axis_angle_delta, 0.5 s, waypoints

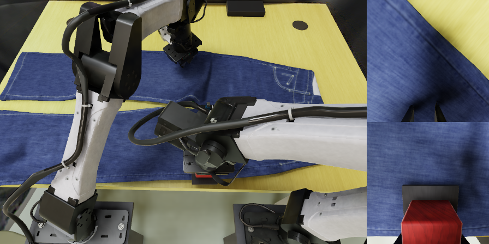R 138 -43 54, 23 0 -97, 2 -100 1, 43. L 490 9 34, 23 -9 -97, 62 -76 21, 21. Camera -55 3 558, 52 1 -86, 2 -100 0

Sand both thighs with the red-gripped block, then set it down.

right position: 7.1 -0.8 -1.2; rotation: -0.68 -0.61 -0.40 3.8; gripper: 0.0
left position: -0.4 0.2 -1.0; rotation: 0.15 0.99 0.00 1.4; gripper: 2.0
